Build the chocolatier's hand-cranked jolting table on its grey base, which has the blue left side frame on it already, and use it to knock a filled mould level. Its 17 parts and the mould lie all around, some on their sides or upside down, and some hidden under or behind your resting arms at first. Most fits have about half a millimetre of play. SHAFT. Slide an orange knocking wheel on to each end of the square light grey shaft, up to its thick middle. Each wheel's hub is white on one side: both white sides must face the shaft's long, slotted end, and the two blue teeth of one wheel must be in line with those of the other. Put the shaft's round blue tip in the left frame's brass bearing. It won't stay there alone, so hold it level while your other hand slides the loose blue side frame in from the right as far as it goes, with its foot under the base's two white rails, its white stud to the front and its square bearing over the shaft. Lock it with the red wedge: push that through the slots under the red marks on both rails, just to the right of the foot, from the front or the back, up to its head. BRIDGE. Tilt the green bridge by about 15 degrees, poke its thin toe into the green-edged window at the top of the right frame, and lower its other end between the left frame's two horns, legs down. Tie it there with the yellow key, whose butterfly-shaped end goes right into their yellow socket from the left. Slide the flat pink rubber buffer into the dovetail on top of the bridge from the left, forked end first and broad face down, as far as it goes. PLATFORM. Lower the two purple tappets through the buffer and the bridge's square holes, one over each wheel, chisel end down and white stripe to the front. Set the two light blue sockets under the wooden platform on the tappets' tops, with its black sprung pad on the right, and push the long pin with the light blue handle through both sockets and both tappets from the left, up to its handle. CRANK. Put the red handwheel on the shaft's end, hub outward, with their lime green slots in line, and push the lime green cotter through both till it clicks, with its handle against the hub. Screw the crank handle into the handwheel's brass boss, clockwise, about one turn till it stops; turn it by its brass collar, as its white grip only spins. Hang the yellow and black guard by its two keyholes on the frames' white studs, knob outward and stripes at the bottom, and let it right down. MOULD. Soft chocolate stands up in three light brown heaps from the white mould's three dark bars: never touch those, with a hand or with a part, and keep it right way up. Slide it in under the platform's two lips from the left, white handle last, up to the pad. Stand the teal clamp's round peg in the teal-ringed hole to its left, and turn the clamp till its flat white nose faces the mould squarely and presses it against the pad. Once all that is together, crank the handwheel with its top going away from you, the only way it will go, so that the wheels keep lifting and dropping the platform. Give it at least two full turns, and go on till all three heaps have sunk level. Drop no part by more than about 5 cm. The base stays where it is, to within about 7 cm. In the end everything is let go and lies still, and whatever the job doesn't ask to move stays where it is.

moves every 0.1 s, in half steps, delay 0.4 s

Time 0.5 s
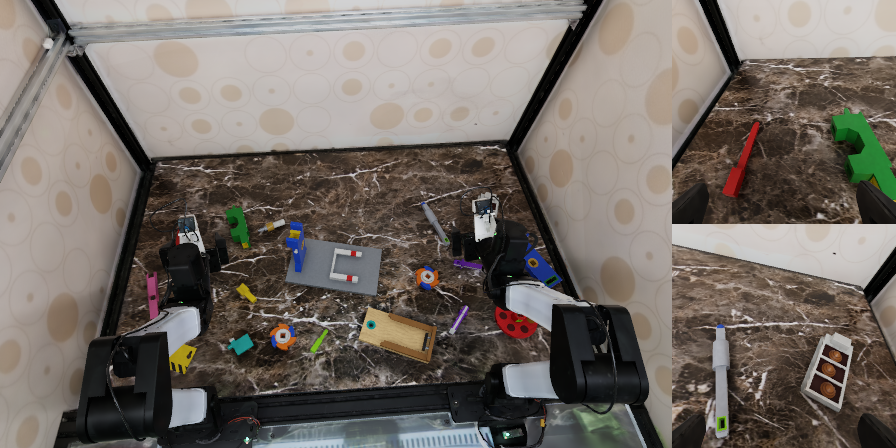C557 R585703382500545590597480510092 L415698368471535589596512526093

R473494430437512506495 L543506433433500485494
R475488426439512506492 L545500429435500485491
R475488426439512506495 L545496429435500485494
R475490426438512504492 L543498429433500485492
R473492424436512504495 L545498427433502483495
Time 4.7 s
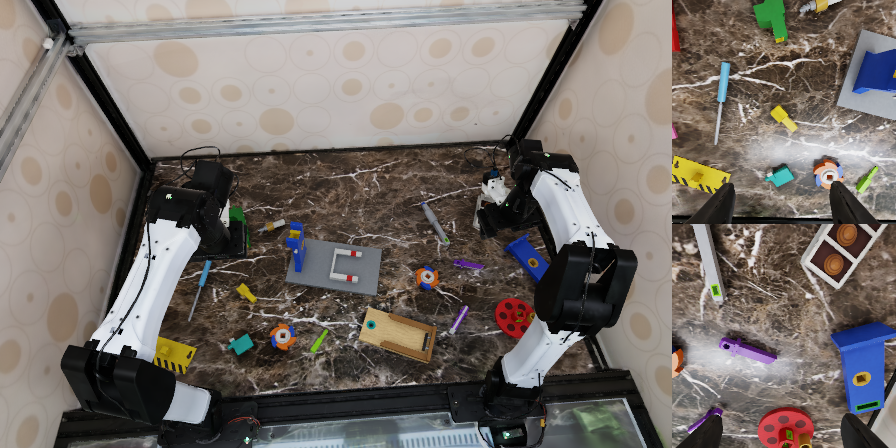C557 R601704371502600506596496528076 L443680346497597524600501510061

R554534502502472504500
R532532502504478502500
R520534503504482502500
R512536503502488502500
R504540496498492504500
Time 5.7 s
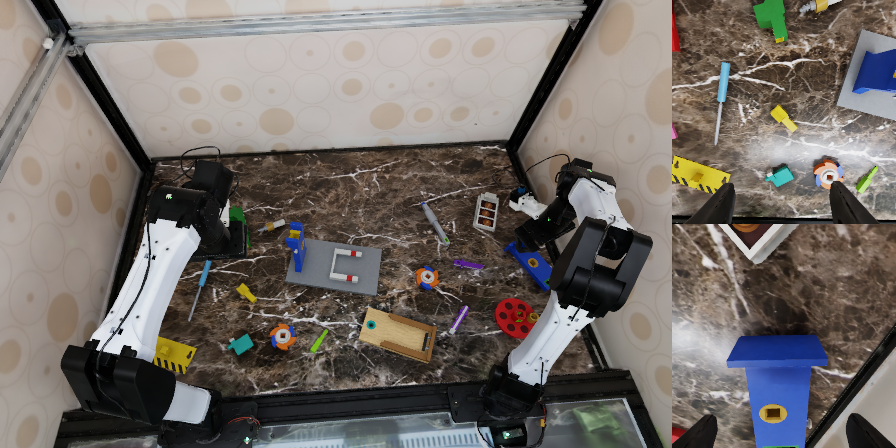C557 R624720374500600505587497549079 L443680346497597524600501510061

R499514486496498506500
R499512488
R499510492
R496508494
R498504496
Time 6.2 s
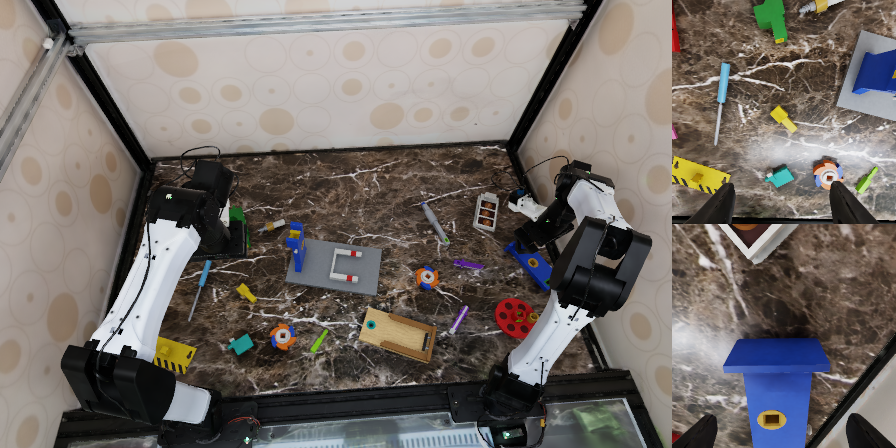C557 R624720374499600506587498549079 L443680346497597524600501510061

hold
hold
hold
R500520500
R500540500502500500500
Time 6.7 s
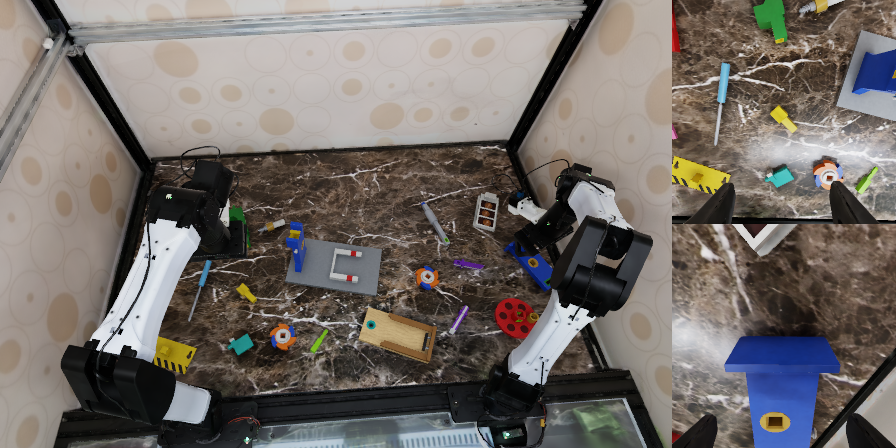C557 R624722373498600505586499550079 L443680346497597524600501510061

R500552502
R501550508
R507534519506500496500
R507524521508500497500
R507516519506500496500
R503512514506500496500
R503506512
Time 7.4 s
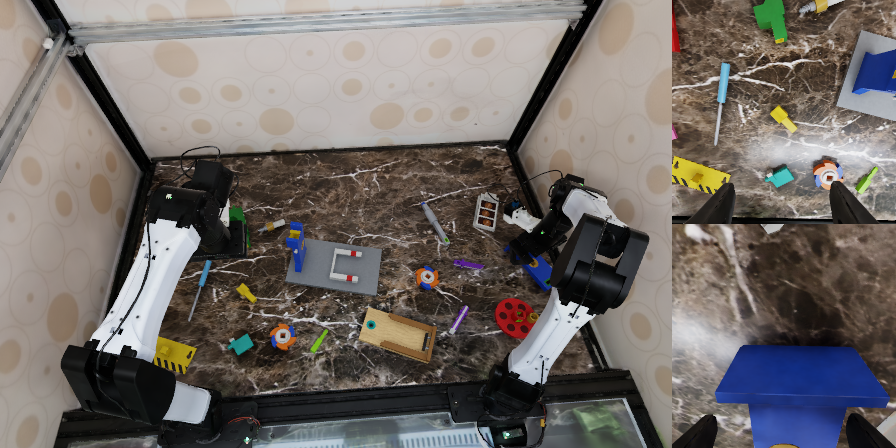C557 R623730371497600502587502550079 L443680346497597524600501510061

R501502508
R501498508
R501498508
R501496508
R501496508
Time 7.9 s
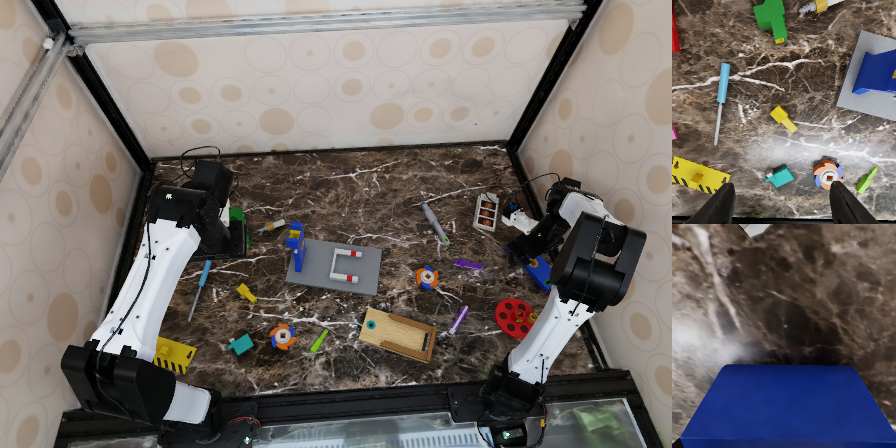C557 R623733372497600504587500550079 L443680346497597524600501510061

R502496506502500498460
R500496506502500500460
R502496504502500500460
R500496502500500500460
R500496504500500500460
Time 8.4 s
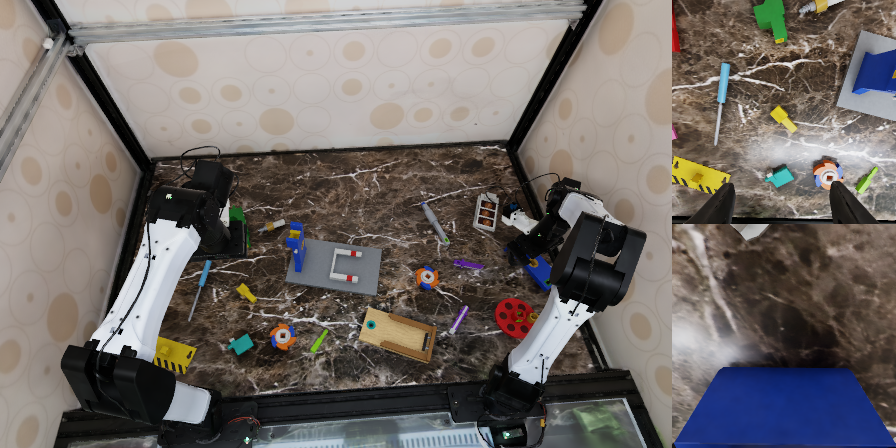C557 R623733373498600505587500550062 L443680346497597524600501510061

R500496504500500500460
R502488502
R502480502
R502466502
R500452500
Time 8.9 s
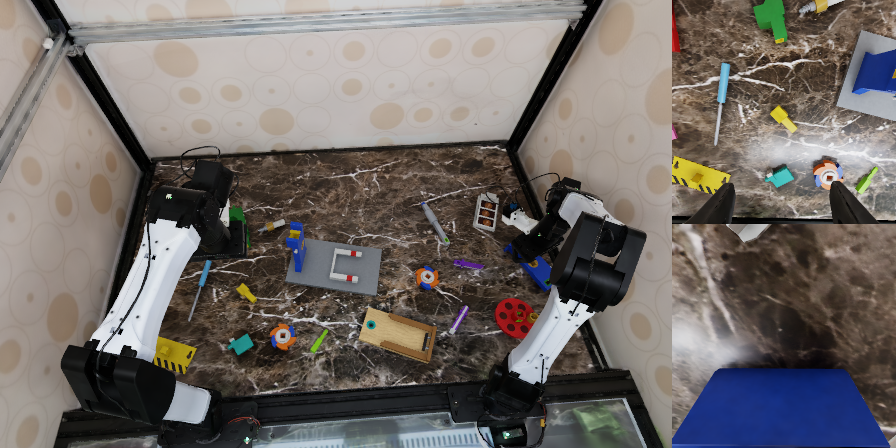C557 R624733373498600505587499550052 L443680346497597524600501510061

R500442500
R498436496
R498446496
R496456494
R498464496
R500468498
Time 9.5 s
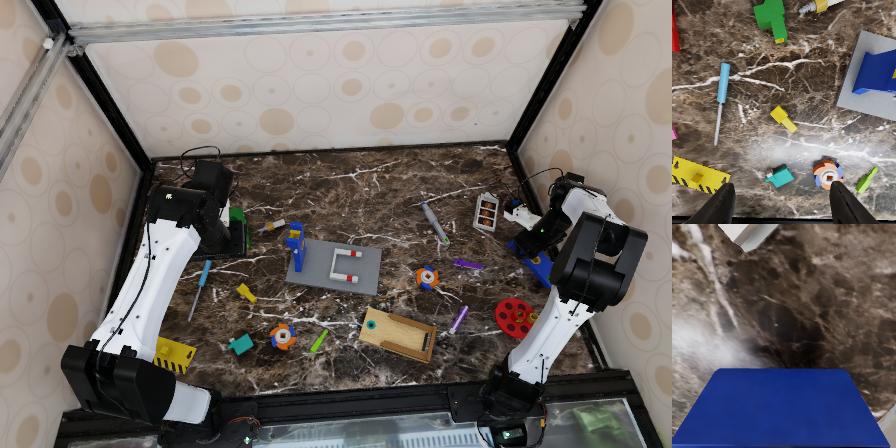C557 R624728374497600504587500550052 L443680346497597524600501510061

R500468502506502496490
R502468502506502496490
R502472504506500496490
R502482502
R500496500
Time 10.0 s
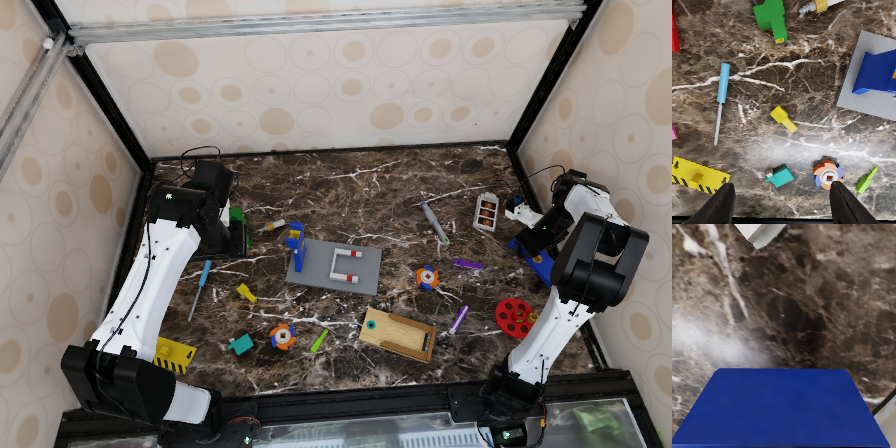C557 R623726373497600503587501550052 L443680346497597524600501510061

hold
hold
hold
hold
hold
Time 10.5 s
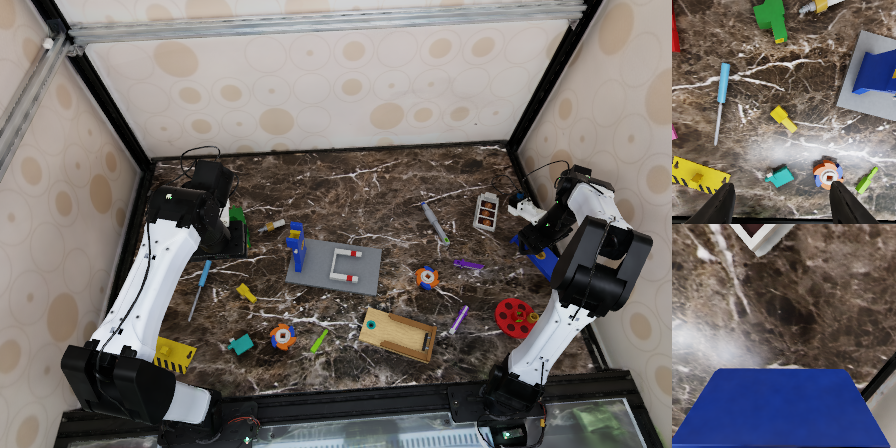C557 R624723373498600505587499550052 L443680346497597524600501510061

R486502503500504506490 L521508516508514501500
R472504506501506510490 L544516533518530501500
R425502513500516524490 L585526552536554505500
R382502520501522538490 L612526566552570506500
R349498515499528550490 L634512567568580505500
R337494509494534558490 L643490570578582501500
R340488499488538559490 L652472559586580500509
R342482493482540559490 L659462547590578498509
R343480485474538560490 L663460525592572498511
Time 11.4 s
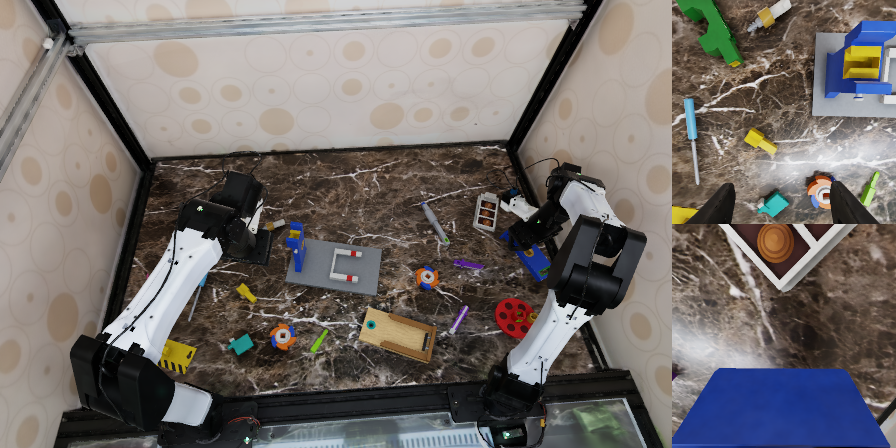C557 R608723376484598507590512542052 L463689352509592539595504470061

R345480477468538560490 L663458513593566494506
R352478468462538557490 L657456493589556490508
R358480460456538555490 L650454478587548486505
R355474452446538554490 L627452465579538482500
R353468448438538556490 L605454457572530479500
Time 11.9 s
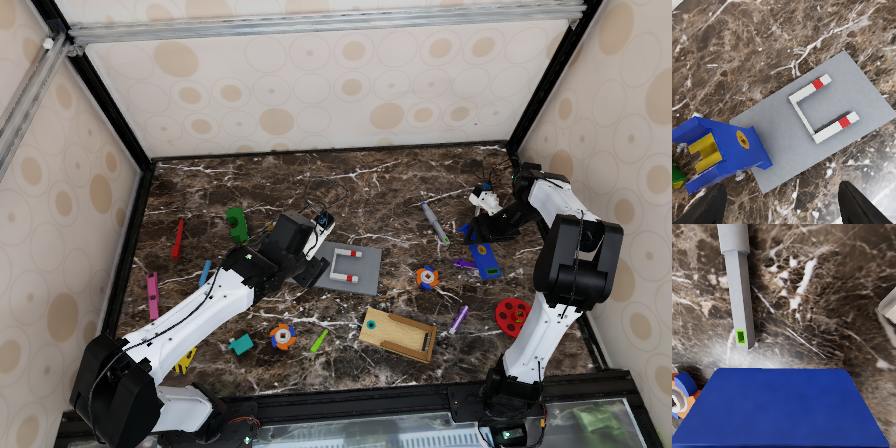C557 R582721376458591504589540523052 L492694352534572560570524433074

R350462437426538555490 L579452453562522476500
R351460427416538554490 L566448450556518474500
R357456420406536552490 L553450464546512475500
R364454416396534547490 L546454479538508477500
R395458430409528538490 L534460506527500480500
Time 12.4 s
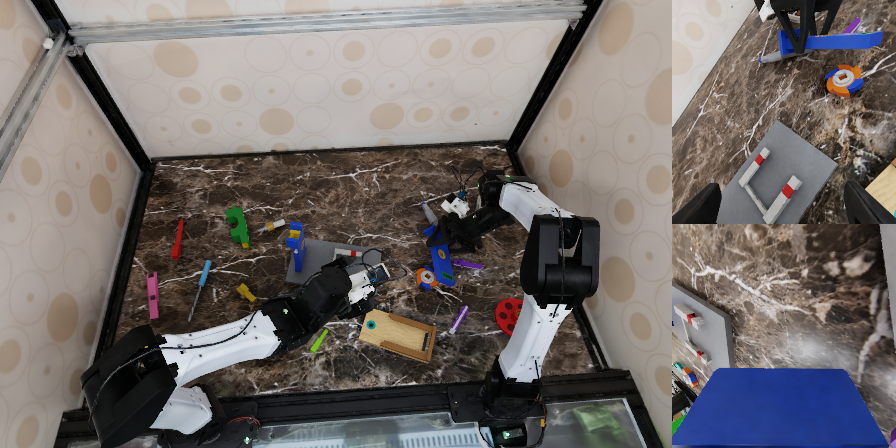C557 R556718368434575490575565490052 L517695339558545568547549427079

R422466446422522531490 L523468522519496483500
R456480467444518520490 L511472521513494487500
R477490482463512515490 L505468516511496489500
R489498489473508510490 L501464514509496489500
R493500491481506509490 L501466514509496489500
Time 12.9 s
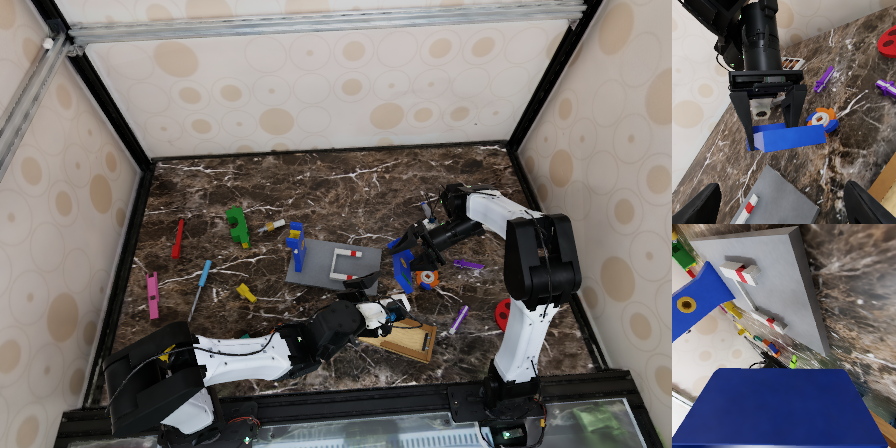C557 R532710354418549472556564448052 L527694332568528568544558432079

R493504491483504509490 L501468514507496490500
R493504491485504509490 L499468514507496490500
R495506492487502507490 L499472512505496492500
R496506494490502503490 L497478510505496492500
R498502496 L498484506502496494500
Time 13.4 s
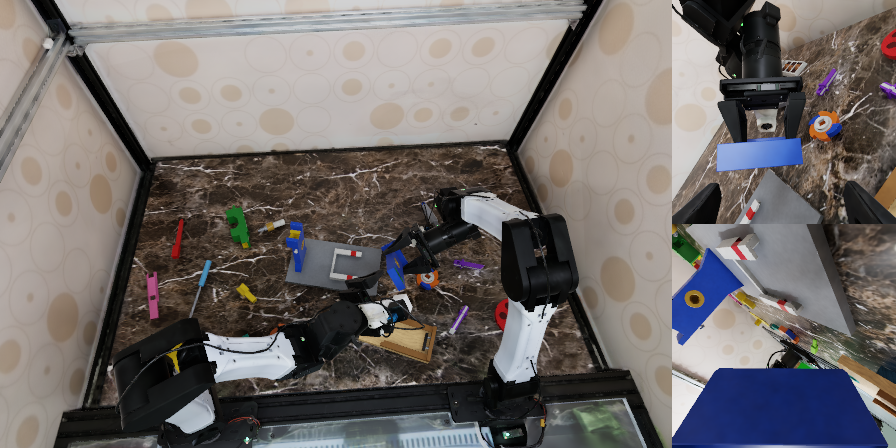C557 R530708353415543471551560439052 L527693333568526569545559433079

L498490502
L498496502
hold
hold
hold
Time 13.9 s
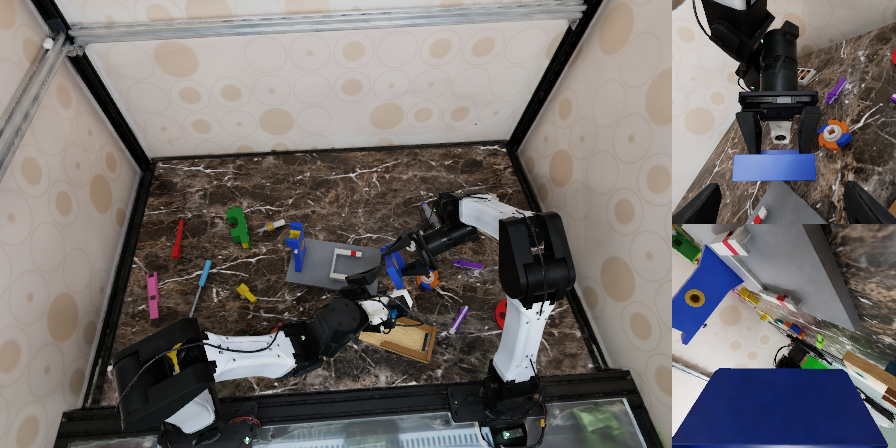C557 R529708352413539470549558435052 L527690334567522571548559435079

L505504512500504498500
L508508523
L509510521
L514518507500508502500
L512522495498510504500
L511520493498508504500
L510520495498506504500
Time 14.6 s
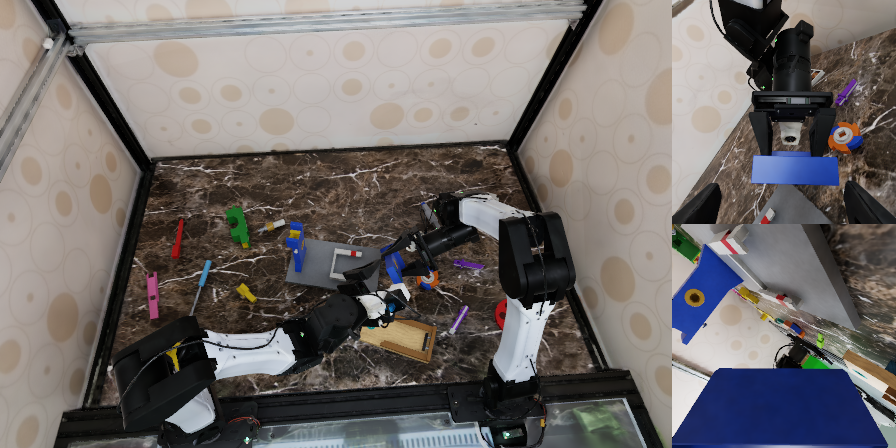C557 R529708352413539470549558434052 L527689339566519573552558437079

L514524501498506504500
L520526505498506506500
L521524510498506506500
L518514507
L516512505
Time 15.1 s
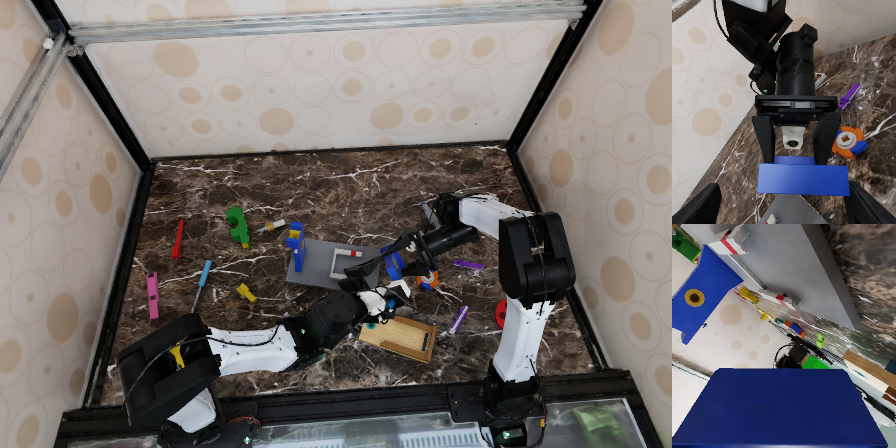C557 R529708352413539470549558434052 L527689339567519572551558437079

L516516507
L514518505
L512518505
L510516503
L510514503
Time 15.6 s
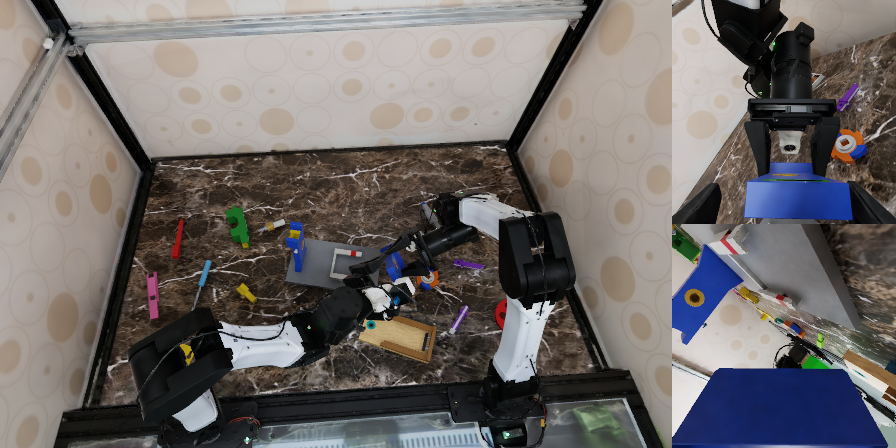C557 R529708352413539470549558434052 L530690341568519571550558436079

L508514501
L506514498
L504514498
L504514498
L504514498
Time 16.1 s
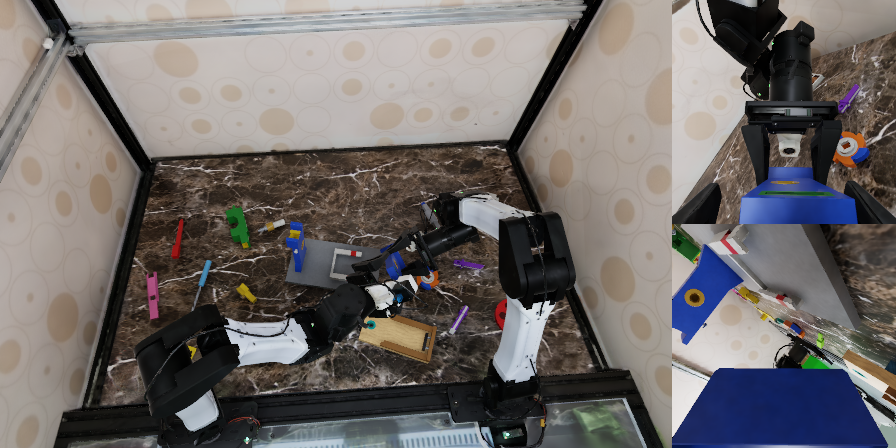C557 R529708352413539470549558434052 L531691342568520571550558436079

L504514498500502502460
L502510498500502502460
L502504498500500500460
L496500502500498500460
L496500502500498500460
L498500502500498500460
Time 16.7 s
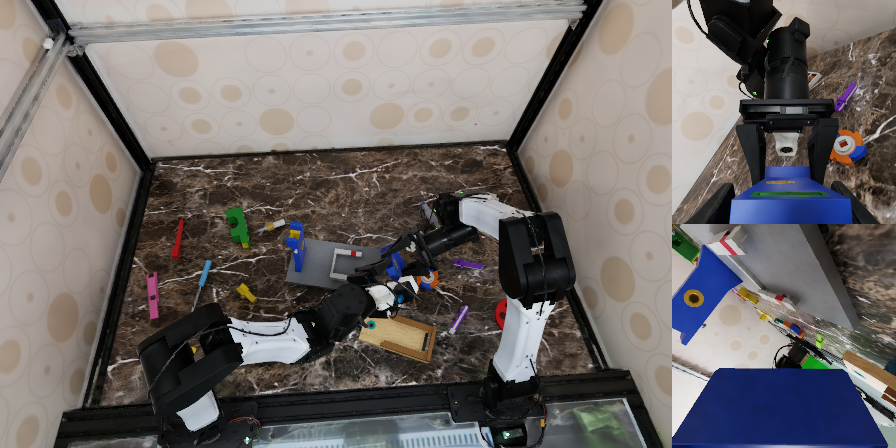C557 R530708352413539470549557434052 L532692341570521569547558434052

hold
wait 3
R500500500502498500514
R500500500502498500513
R508498503502498500511
R514494507
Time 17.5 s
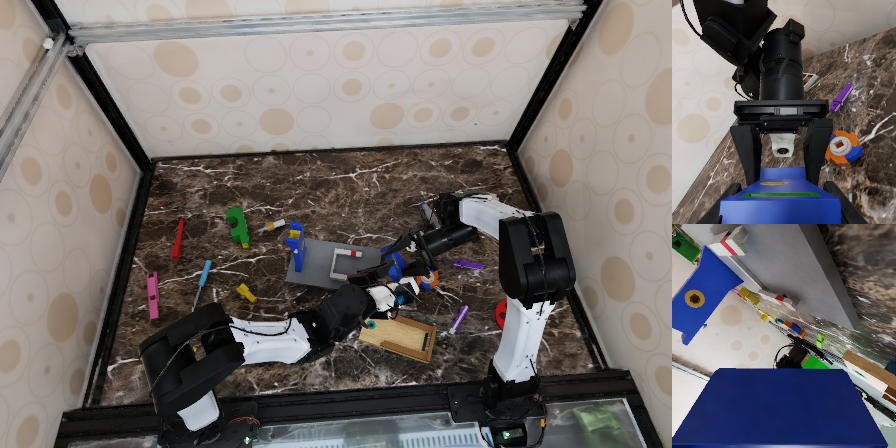C557 R530708352413539470549557434052 L532692341570521569547558434052

R523492514
R525490516
R529494516
R527500512
R523504510
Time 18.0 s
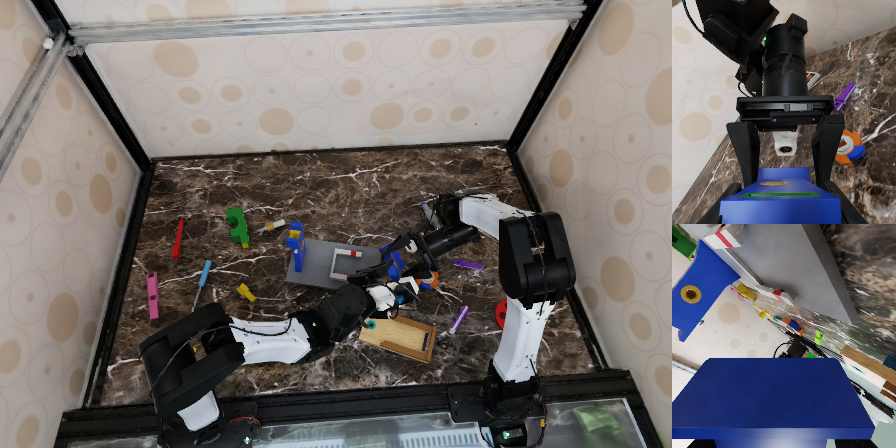C557 R530707351413539468550558435063 L532692342569521570548559435052

R521508512
R521510512
R519512511
R515514509
R511516509
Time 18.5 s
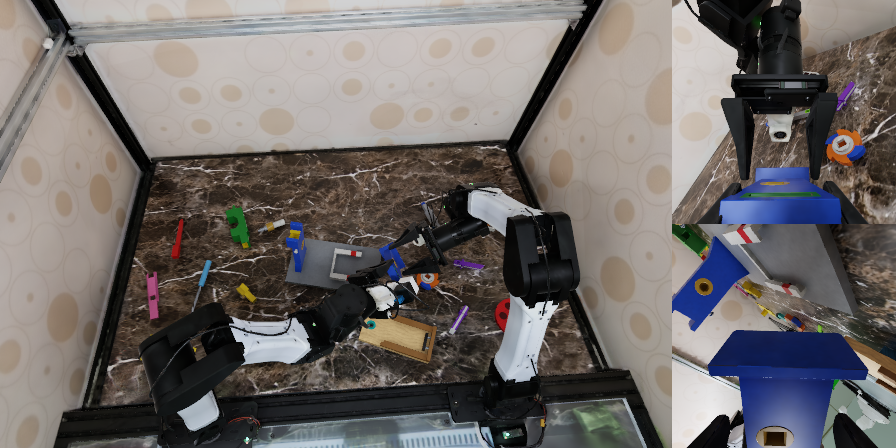C557 R534703353413539470549560437063 L532692342569521570548559435052

R507518509
R507520509
R507520509
R507520511
R505516508
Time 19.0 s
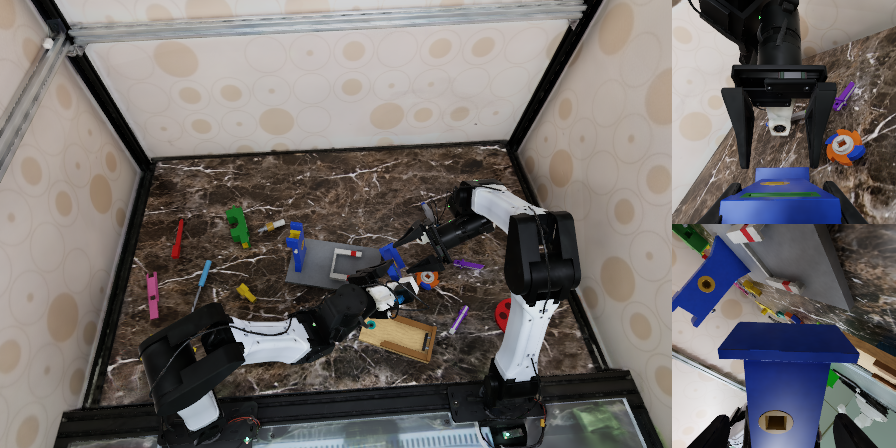C557 R536702353413539469549560437063 L532692342569521570548559435052

R504508506
hold
hold
hold
hold
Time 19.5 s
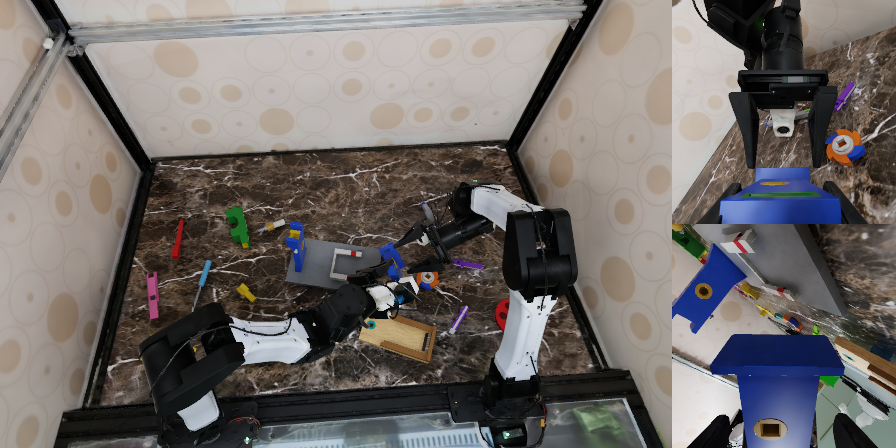C557 R537705354413539469550558435063 L532692342569521570548559435052

hold
R502496496508498499500 L496496500500502502490
R505490492516496497500 L494492500498502504490
R513476487536490495500 L490486501496504506490
R519462481557486494500 L486474503494508506490
R528446478581478490500 L484456501494508502490
R534442476597474487500 L486446499494510500490
R538448477606472479500 L484444495494512502490
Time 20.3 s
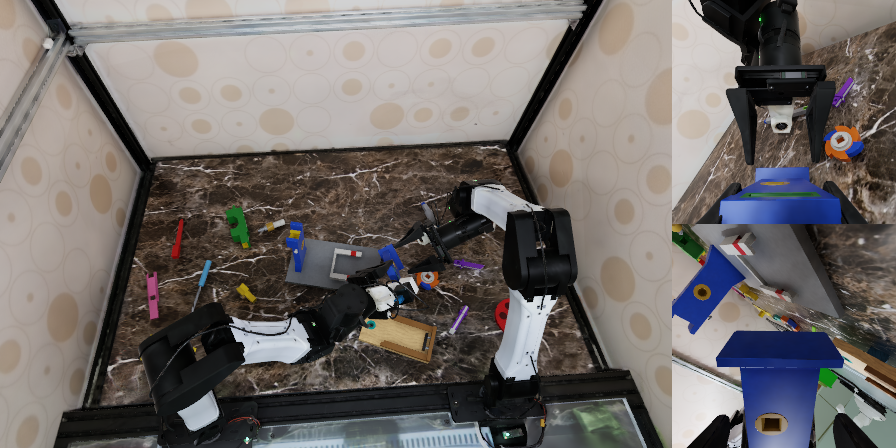C557 R537705354415541468552559438063 L531695342568525569546559433052

R542456479610470476500 L481452491492514503490
R535466484610468472500 L467452486487516507490
R529476490612468470500 L459450479483518511490
R512488495606468471500 L449452480476522522490
R498494502604466473500 L445460482474528532490
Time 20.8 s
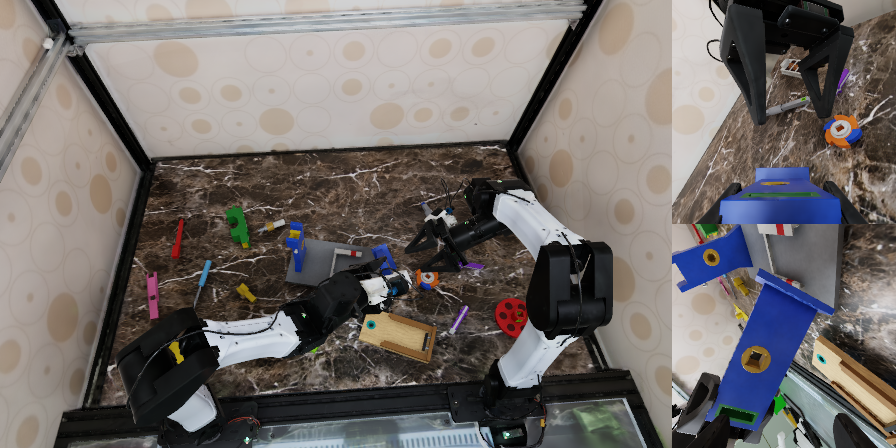C557 R544694347422561484563576484063 L527690343569531565542556429052

R483494509596468479500 L442484492467534546490
R479492517591472484500 L440510492462540555490
R477484520585476488500 L441524486454548557490
R476476524581480492500 L442534476446554554490
R476470526575484495500 L487550489437554534490
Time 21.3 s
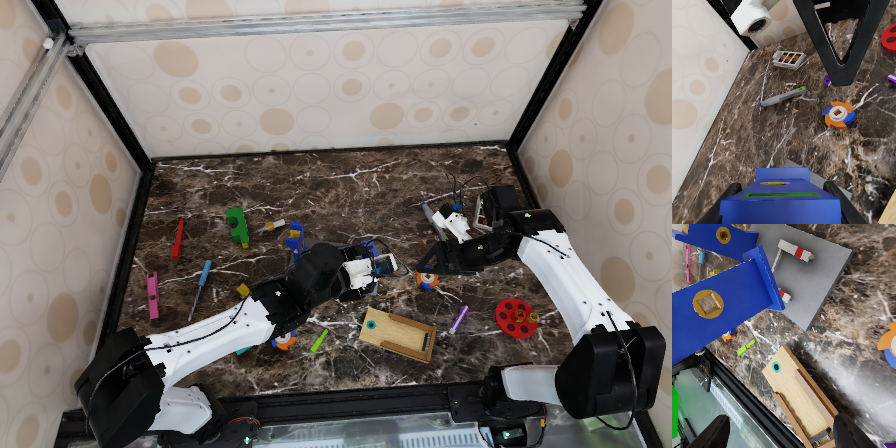C557 R547692341434575509572558539063 L517680345570546555530551419052

R478470527568488499500 L534558504431554513490
R480468525560490502500 L575574519432548495490
R480466523556492504500 L589582524435540485490
R481462521554492504500 L566570505447530482490
R481460517554492506500 L545548491461522481490
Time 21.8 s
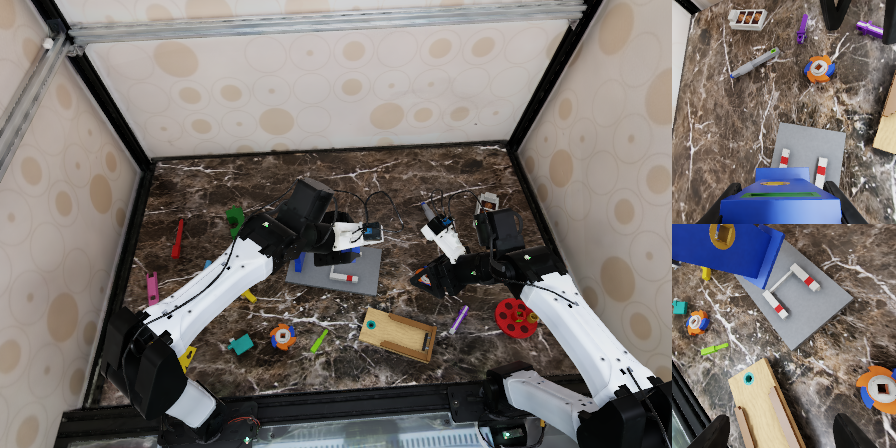C557 R544692340437572528567533567063 L512681355564573525501532405052

R481458517554494506500 L522522477475516484490
R481458515554494508500 L512506477485512487490
R481458517548494507500 L509494481491510489490
R485458517541496509500 L507494482493508491490
R487460519532498508500 L505496484493508491490
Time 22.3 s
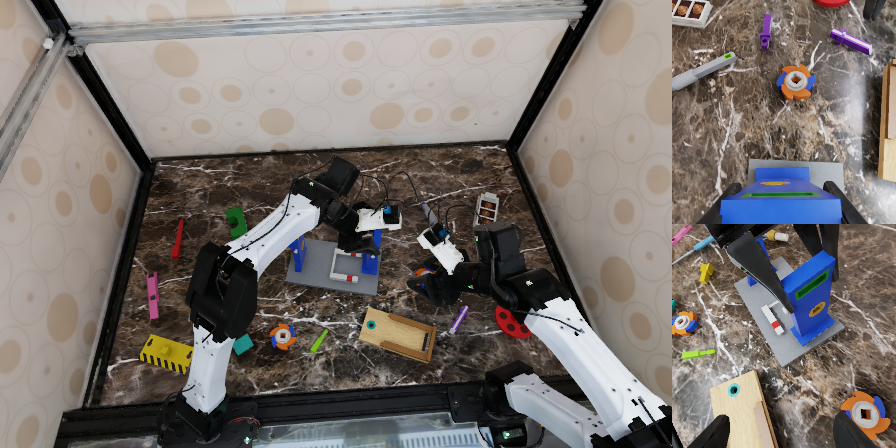C557 R542691339436565540563516576063 L524699362568573494488504401052

R489466517526500508500 L503496484492508493490
R489468515522500508500 L503496484492508493490
R489470513519500509500 L503496484492508493490
R489470513519500509500 L501498484492506495490
R489472513517500509500 L499500488492504497490
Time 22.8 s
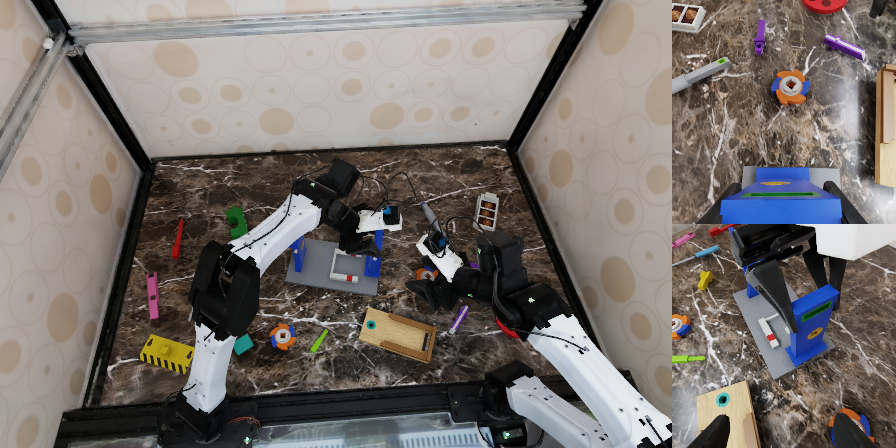C557 R541689340434559547561505579063 L525699362569572493487503401052

R491476511514500507500 L499502492494502500490
R495482510510500505500 L498502494
R498490506
R500496504
L500496502
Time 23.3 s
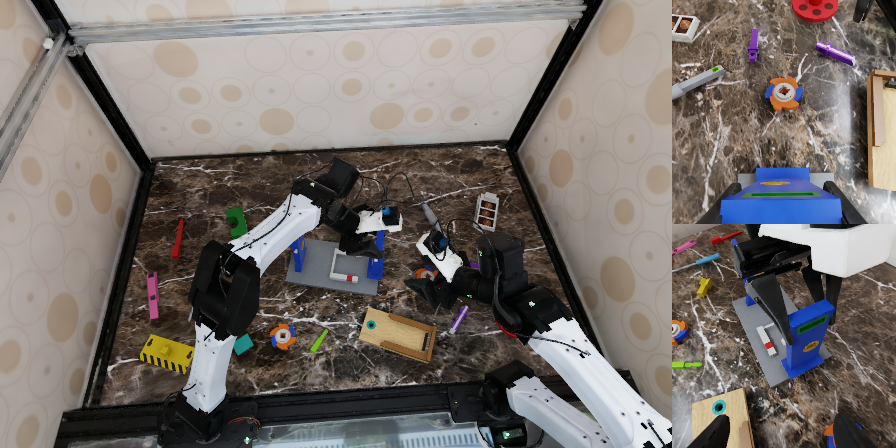C557 R540686341433555550560501580063 L526698360571569489484501401052

L500496502
L502496502
hold
hold
hold
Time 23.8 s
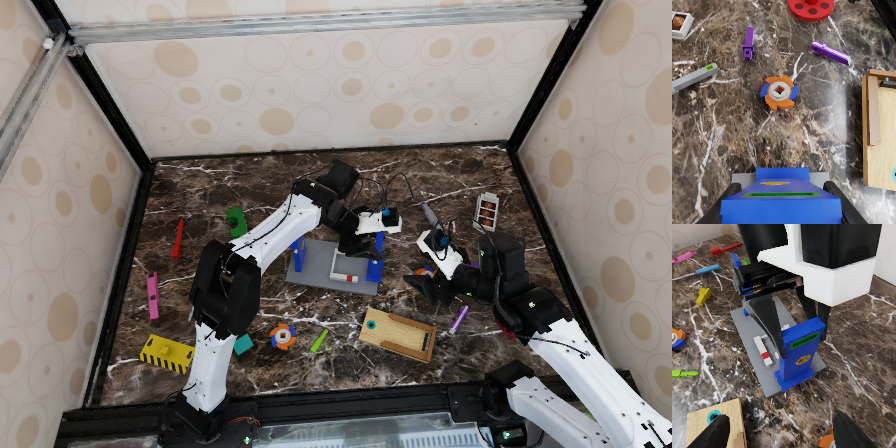C557 R539685342432552552560499580063 L526698360571570488483500401052

R500504498
R498504498
R498504498
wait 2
L500504502
L500510502
L500514502
L498518502
L498522502
L498524500
L496526500
L496524500
L496524500
L496522500
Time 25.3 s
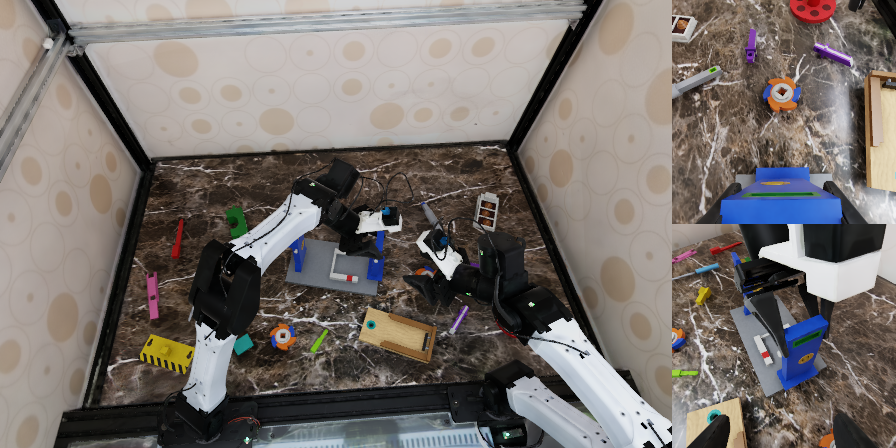C557 R539685342432552551560500580063 L526699360571569489483501401052

L496520500
L496520498
L496520498
L496518498
L498510502
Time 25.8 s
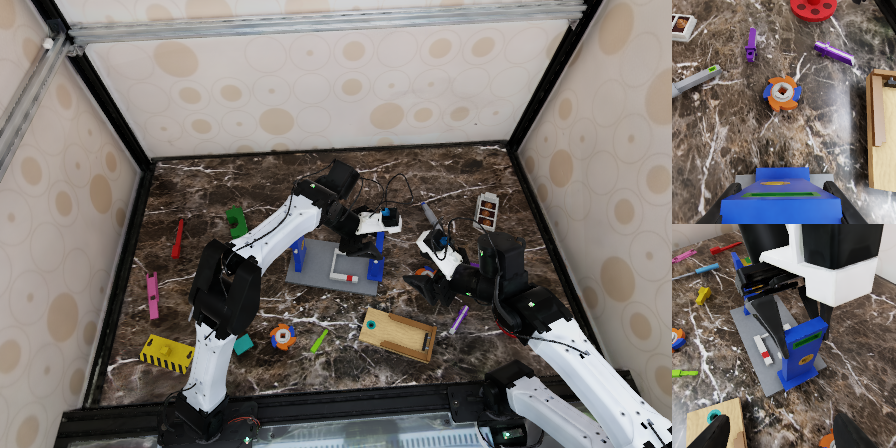C557 R539685342432552551560500580063 L526699361571569489483501401052

L500506502
L500504502
hold
hold
hold
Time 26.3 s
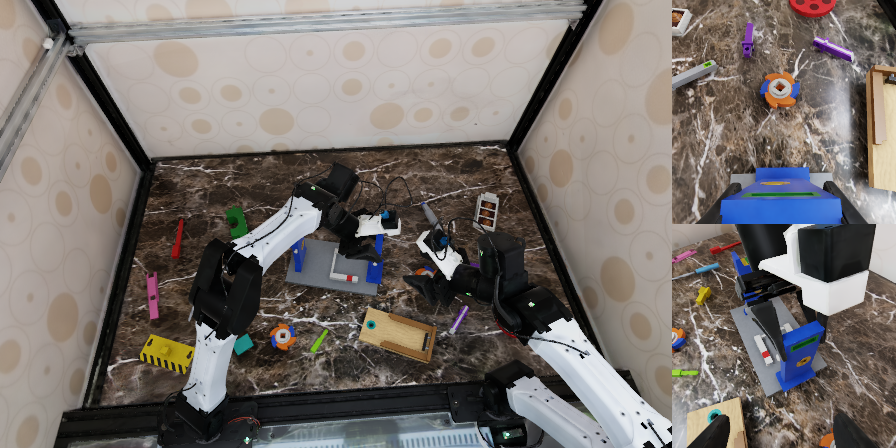C557 R539685342432553551560500580063 L526701360571569488483500401052

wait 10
L498502500500500500515
L498502500500500500515
L492496501500500500514
L490486501
L472464504
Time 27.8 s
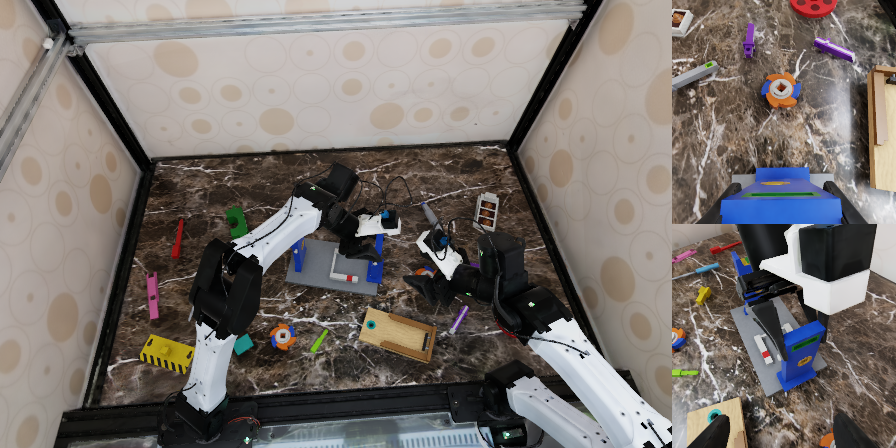C557 R539685342432553551560500580063 L526701360571569488484500401052

L456446505
L460446501
L476448498
L495454488
L503452484504504496500
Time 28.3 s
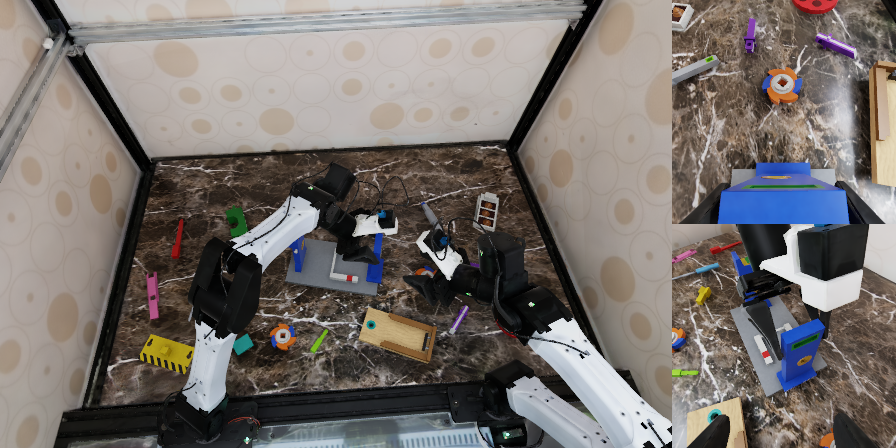C557 R539685342432553551560500580063 L522702361571570488485499401066

L505452488504504494500
L507452488504504494500
L507452490506504494500
L505460492506502494500
L504474494
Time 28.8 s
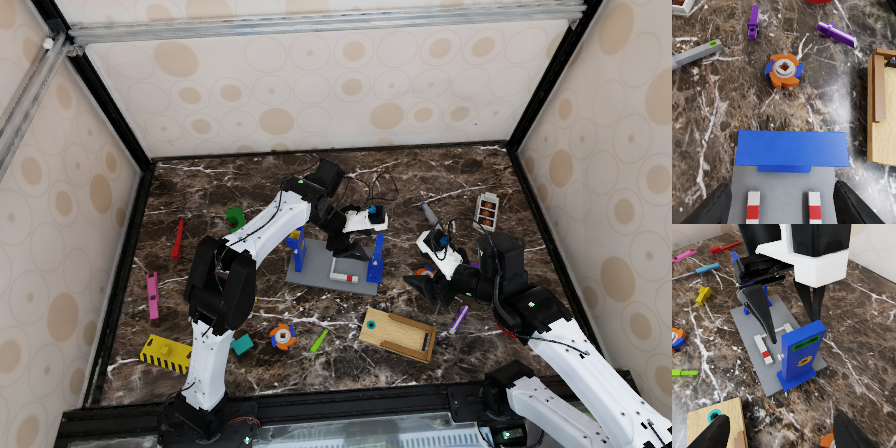C557 R539685342432553551560500580063 L518702363569571488486497401066

L504492494
L504506496
L502512498
L500512500
L500512502
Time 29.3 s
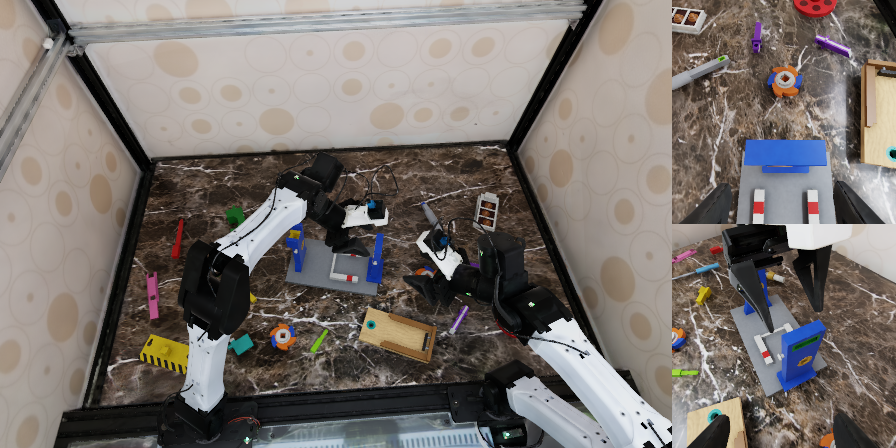C557 R539685342432553551560500580063 L519694362571569490485502401066

L500512502
L500510500
L500510500
L500510502
L500510502
L500510502
L500510500
L500508500
L500508502
L500504502
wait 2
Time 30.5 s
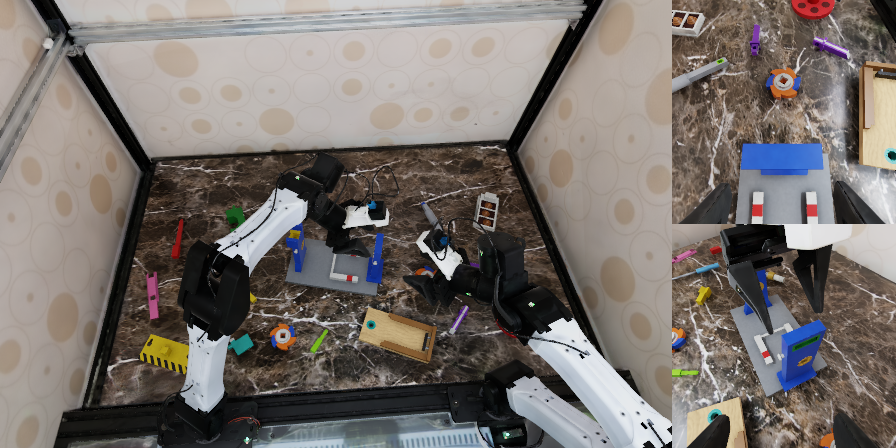C557 R539685342432553551560500580063 L519695361571569490484501401066

hold
hold
L496498494496498502500
L493498487492496503500
L484498475483492509500
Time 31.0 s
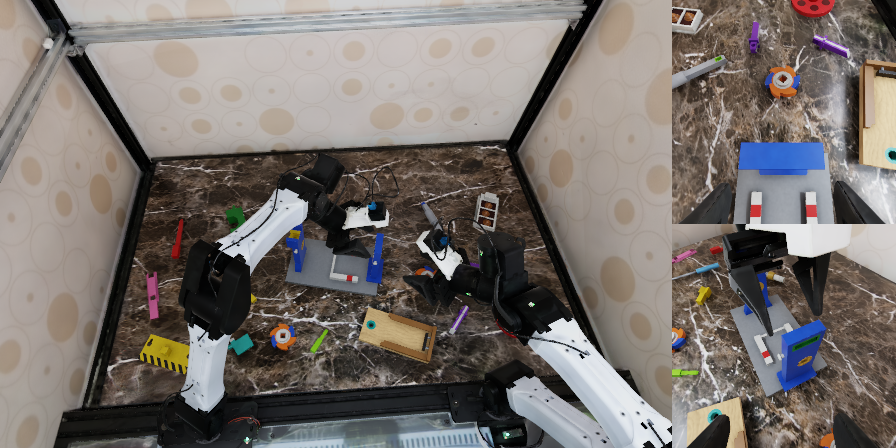C557 R539685342432553551560500580063 L519696362571569489485500401066

L476498464477488510500
L466496447469484516500
L458488435465480520500
L442470412454472527500
L429460393445464534500
L415458370437458544507
L404464359430454553507
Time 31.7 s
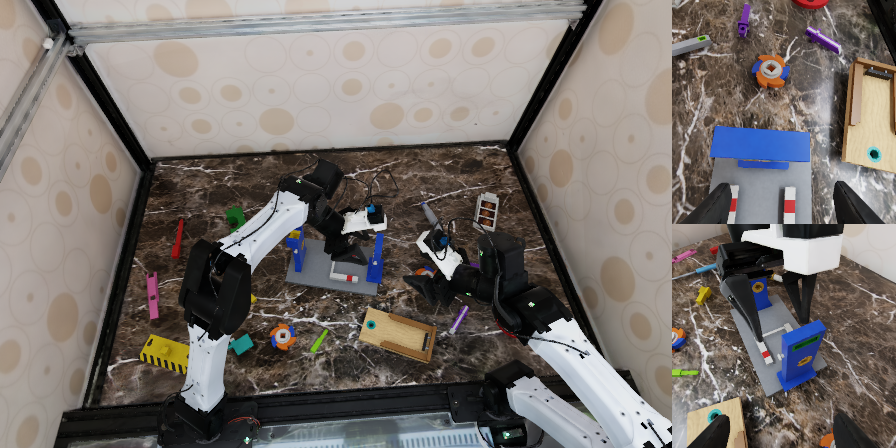C557 R539685342432553551560500580063 L515700355567572482494481402066

L398478357430450561511
L393486360431448569507
L390508378442444578510
L389524398452444587506
L388550436473444592507
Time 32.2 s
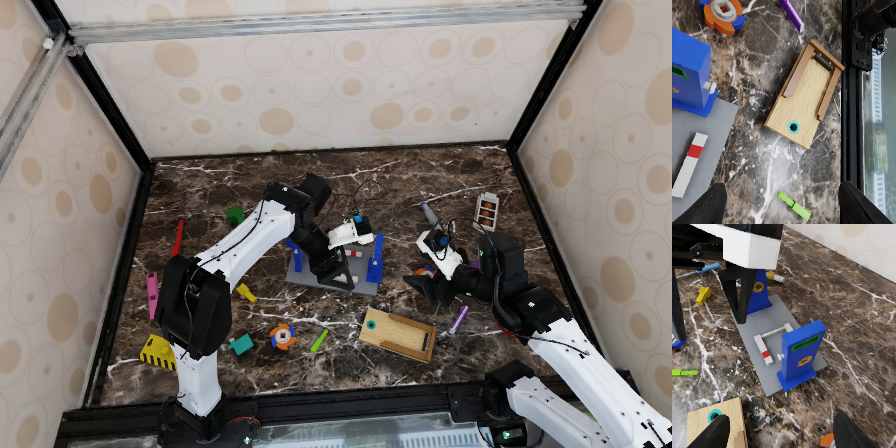C557 R539685342432553551560500580063 L502695333555577467526446420077

L388568468489444597500
L394572495506448593500
L403568513518452585500
L412560524529456576500
L416556528533458570500
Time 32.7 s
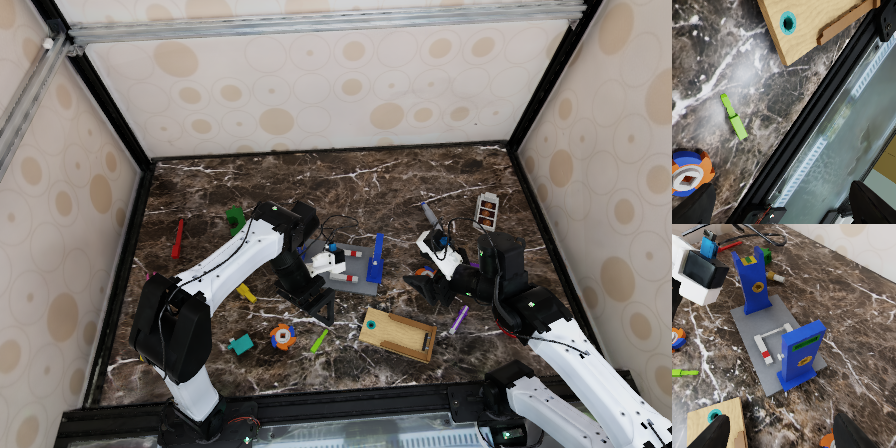C557 R539685342432553551560500580063 L486703318531586458570450449087

L434548521528470552500
L453538515524482534500
L469520512517492521500
L477504510513498513500
L481494509511500511500
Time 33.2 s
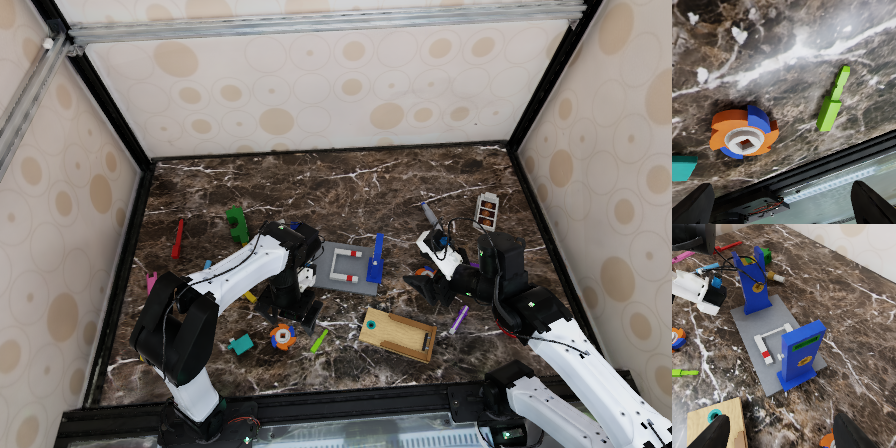C557 R539685342432553551560500580063 L473717319501595469595489470087

L480492505507502511500
L478492500507502511500
L478490498505502510500
L482490497505502508500
L486490497504502506500
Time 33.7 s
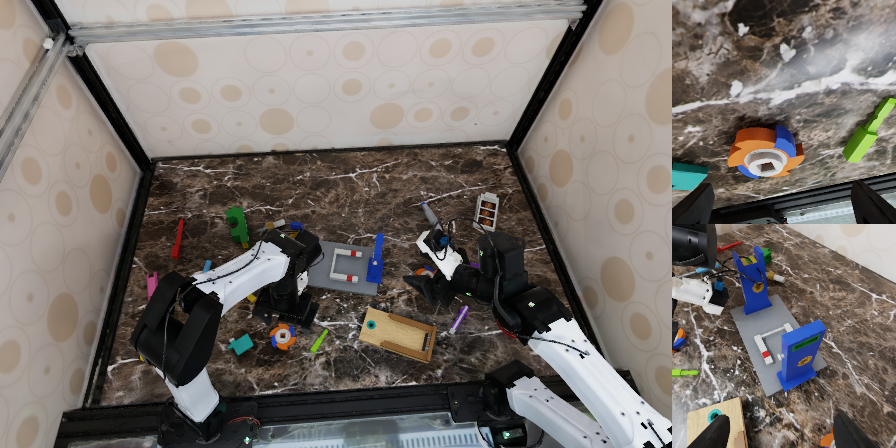C557 R539685342432553551560500580063 L472720320498596473596495474087

L490492495
L492496493
L496500494
L498500496
hold
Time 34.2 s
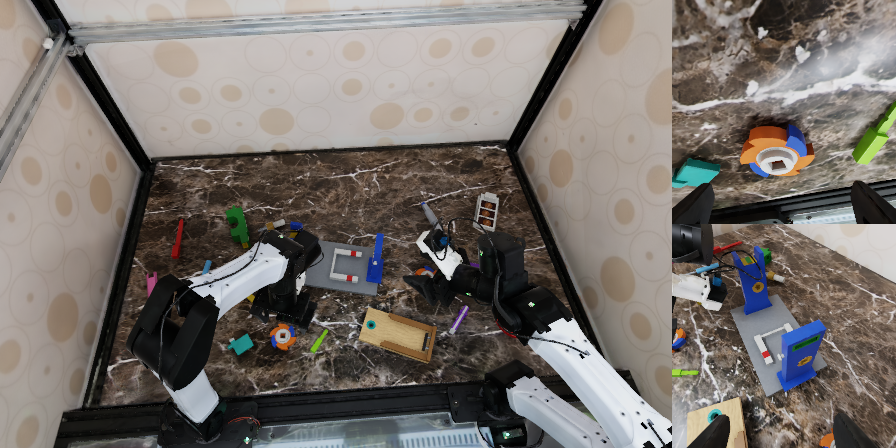C557 R539685342432553551560500580063 L470719321494597477596499473087

hold
hold
hold
L500520496
L497540492
